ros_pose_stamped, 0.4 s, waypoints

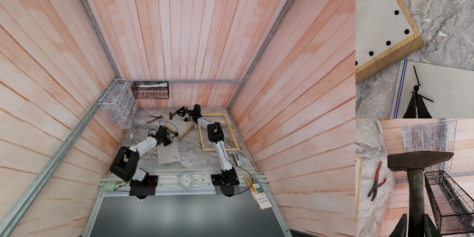R 538 45 174, 3 100 4, 11 -4 99, 21. L 303 112 75, 38 -45 -81, -90 -36 -22, 1. Camera -114 66 878, 63 -2 -77, -2 -100 1
right_pose: {position: {x: 0.5384, y: 0.0452, z: 0.1735}, orientation: {x: -0.049, y: -0.693, z: -0.719, w: 0.029}}
right_gripper: {position: 0.0208}
left_pose: {position: {x: 0.3028, y: 0.1121, z: 0.0746}, orientation: {x: 0.769, y: -0.559, z: 0.300, w: 0.075}}
left_gripper: {position: 0.0012}

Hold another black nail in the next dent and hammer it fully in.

right_pose: {position: {x: 0.5384, y: 0.0452, z: 0.1715}, orientation: {x: -0.051, y: -0.696, z: -0.715, w: 0.027}}
right_gripper: {position: 0.0000}
left_pose: {position: {x: 0.3391, y: 0.1083, z: 0.1157}, orientation: {x: 0.764, y: -0.432, z: 0.462, w: 0.126}}
left_gripper: {position: 0.0000}
